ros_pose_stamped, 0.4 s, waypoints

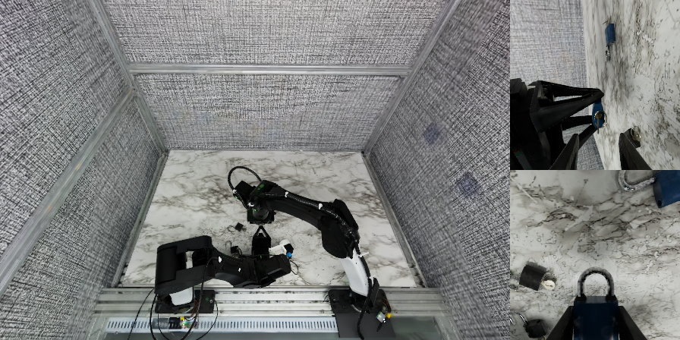R 278 39 80, 14 -2 -99, 0 -100 2, 38. L 221 39 91, 96 -2 -27, -27 2 -96, 37. Camera -119 68 887, 64 -1 -77, 0 -100 1
right_pose: {position: {x: 0.2783, y: 0.0391, z: 0.0802}, orientation: {x: 0.997, y: -0.001, z: 0.071, w: 0.011}}
right_gripper: {position: 0.0382}
left_pose: {position: {x: 0.2211, y: 0.0391, z: 0.0913}, orientation: {x: -0.555, y: 0.574, z: -0.426, w: 0.425}}
left_gripper: {position: 0.0374}

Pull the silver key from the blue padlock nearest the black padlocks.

right_pose: {position: {x: 0.2803, y: 0.0367, z: 0.0812}, orientation: {x: 0.997, y: -0.001, z: 0.080, w: 0.016}}
right_gripper: {position: 0.0000}
left_pose: {position: {x: 0.2218, y: 0.0410, z: 0.0926}, orientation: {x: -0.554, y: 0.570, z: -0.426, w: 0.432}}
left_gripper: {position: 0.0382}
